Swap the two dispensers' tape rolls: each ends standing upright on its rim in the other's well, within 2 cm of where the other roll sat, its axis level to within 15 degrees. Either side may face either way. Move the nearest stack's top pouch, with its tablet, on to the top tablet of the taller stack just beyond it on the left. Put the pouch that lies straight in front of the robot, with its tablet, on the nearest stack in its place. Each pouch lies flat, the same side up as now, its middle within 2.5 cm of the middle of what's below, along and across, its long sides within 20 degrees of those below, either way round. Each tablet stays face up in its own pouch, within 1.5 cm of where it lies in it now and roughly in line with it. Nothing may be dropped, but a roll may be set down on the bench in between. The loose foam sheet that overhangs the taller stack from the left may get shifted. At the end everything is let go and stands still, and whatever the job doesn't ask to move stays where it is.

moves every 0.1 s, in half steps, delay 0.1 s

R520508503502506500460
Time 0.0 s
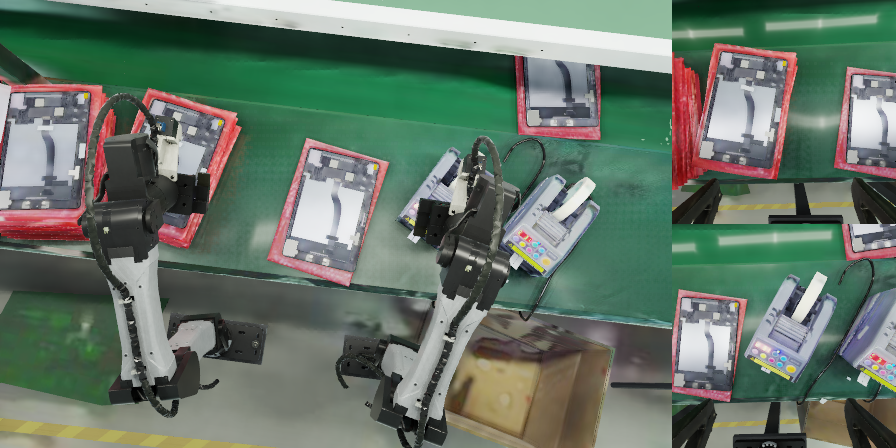C580 R551738297507589544599501483093 L436734312505588546599503483093

R538516506504510498460
R563524512506516496475
R577526517510518495500
R571520520514516493500
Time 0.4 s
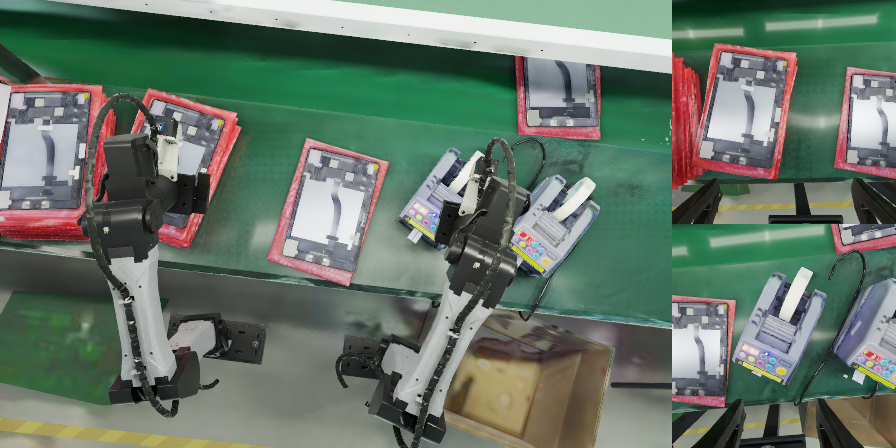C580 R557741297511590543597501475051 L436734312505588546599503483093

R574520523514516493500
R576520527516516493500
R580520527515516491500
R584526529515516491500
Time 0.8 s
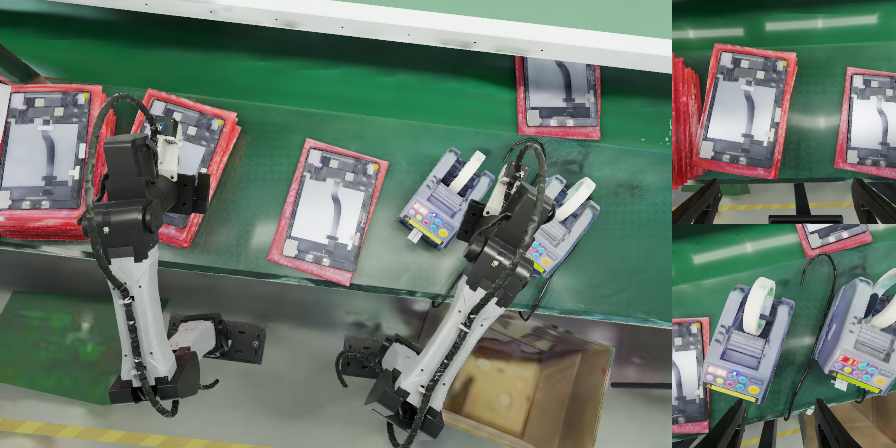C580 R569746298518587545593499464050 L436734312505588546599503483093

R586526531513516491500
R586522531515518491500
R588522531515518491500
R588522529515520491500
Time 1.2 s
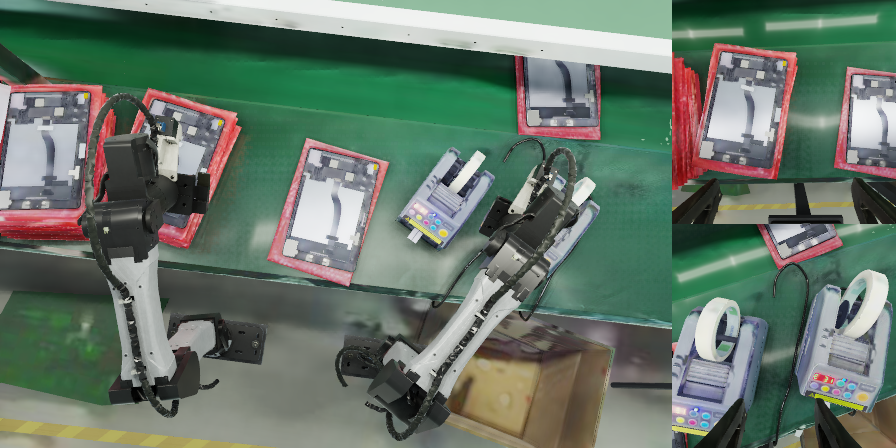C580 R582751300526585546589498454050 L436734312505588546599503483093

R588522527515520491500
R590522526515522491500
R592522524515524491500
R590520522515524491500
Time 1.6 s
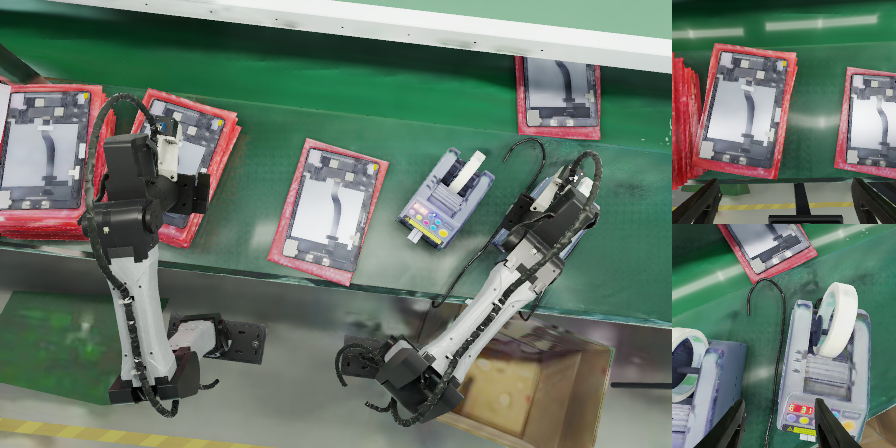C580 R594756303533582547583498445050 L436734312505588546599503483093

R567512518512518493500
R557510516510516493500
R551506515510514493500
R549508513510514493500
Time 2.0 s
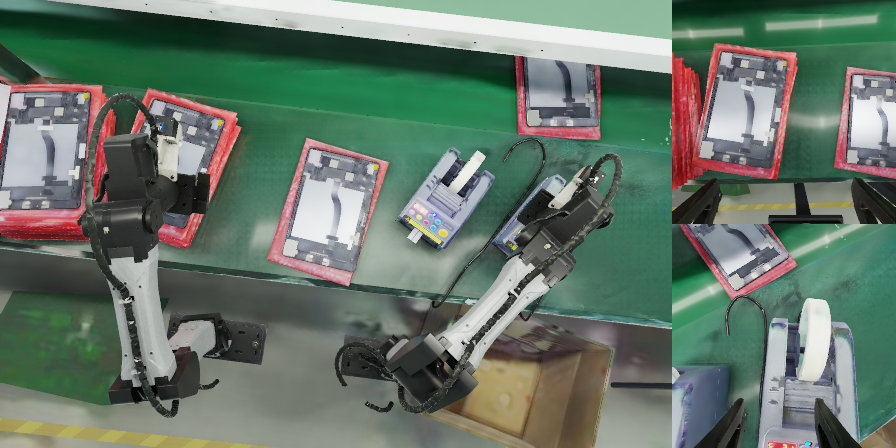C580 R604760305538579547579499438050 L436734312505588546599503483093

R547508509508514496500
R541508507508512496500
R534508506506512496500
R530506506506510496500
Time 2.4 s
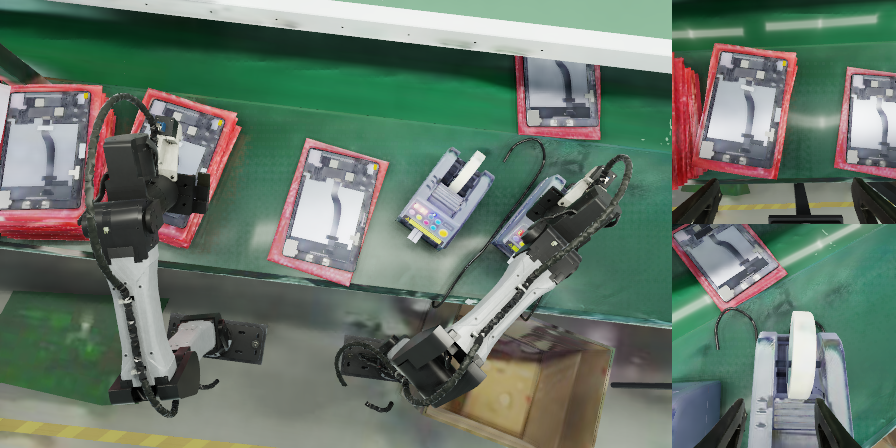C580 R609761306542577548575500434050 L436734312505588546599503483093

R528506506504510498500
R528510504504510498500
R528510504504508498500
R524502502504506498500
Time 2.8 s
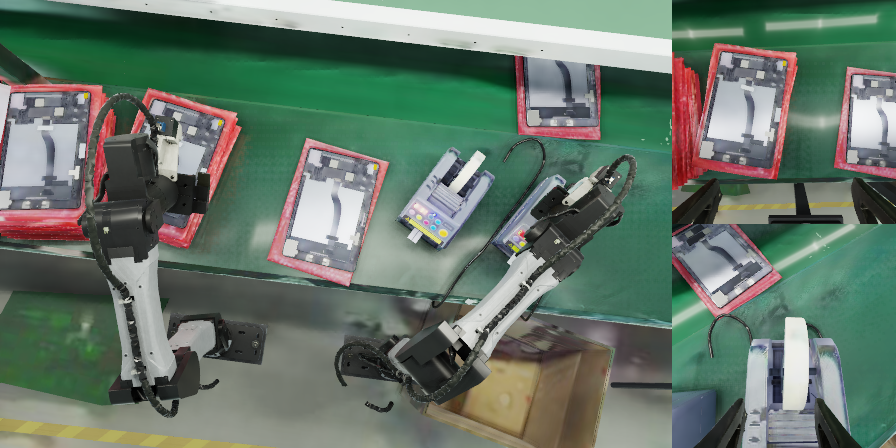C580 R611762307544577547574500432050 L436734312505588546599503483093

R518500503504506498500
R512500503
R512498503
R510498503
